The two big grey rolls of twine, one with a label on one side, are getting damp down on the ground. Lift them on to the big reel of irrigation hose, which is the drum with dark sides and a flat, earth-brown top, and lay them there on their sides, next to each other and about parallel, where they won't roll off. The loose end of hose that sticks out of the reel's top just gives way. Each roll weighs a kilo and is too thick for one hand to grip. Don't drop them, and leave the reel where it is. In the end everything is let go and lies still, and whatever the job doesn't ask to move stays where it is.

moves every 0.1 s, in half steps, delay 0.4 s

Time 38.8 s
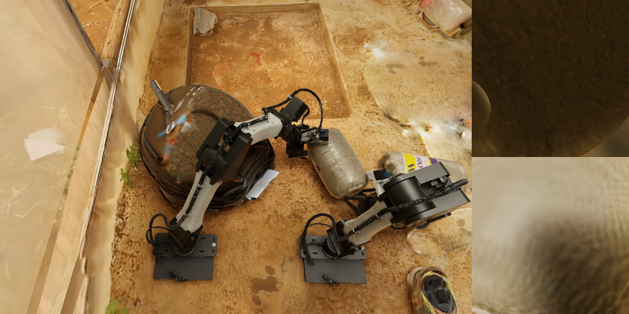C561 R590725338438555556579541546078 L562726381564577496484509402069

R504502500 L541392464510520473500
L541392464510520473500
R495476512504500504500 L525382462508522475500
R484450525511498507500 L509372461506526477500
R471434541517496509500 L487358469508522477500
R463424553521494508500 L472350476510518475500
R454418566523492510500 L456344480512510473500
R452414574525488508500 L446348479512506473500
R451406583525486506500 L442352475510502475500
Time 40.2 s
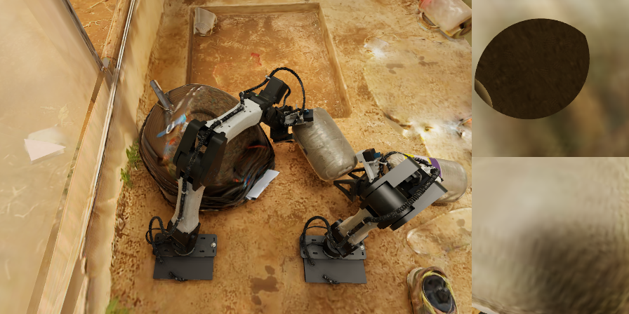C561 R578710349429548551569536563078 L545706389565576509495516401069

R442370593533484509500 L449356462502498480500
R436368596535480511500 L444356459504498478500
R434380592537480513500 L448368452504498478500
R436392590537480515500 L453380450504500478500
R443410585535484515500 L469398448502504478500
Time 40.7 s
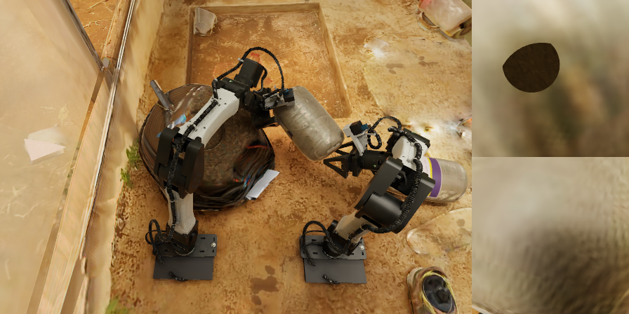C561 R567695360420546539556536574078 L528689395563575521510520402069

R442416589537482515500 L470410450502502480500
R436416592539478515500 L464414453504500480500
R436416592546478516500 L466416453506500477500
R426416593548476518500 L462418453508498477500
R421420589550474520500 L460426451508498477500
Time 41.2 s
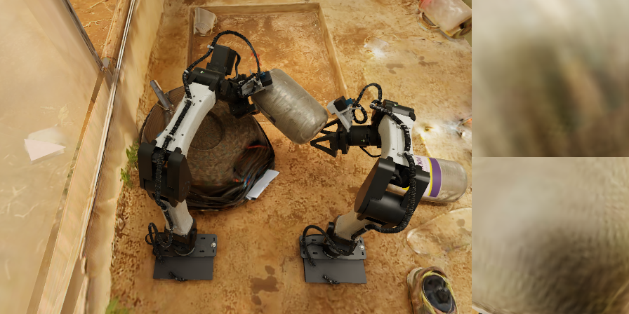C561 R554683368414544527544538581078 L511676396560574532525521405069

R421422589550474518500 L464438453508498479500
R415426588550472520500 L462446455506496479500
R411428586548472522500 L462452457506496479500
R409430582548474524500 L464456459506496477500
R403432579546472526500 L462460457506496477500
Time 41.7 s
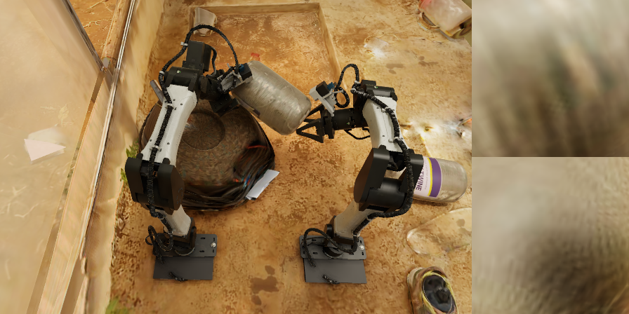C561 R542678375410541513531541586078 L495669395555572541539522410069

R398432575544472526500 L464460457506498477500
R398432573545474528500 L469458463508500479500
R395436567543474528500 L471462462510500479500
R393440562541474529500 L473464462512502479500
R393442562541474529500 L477464466514502481500
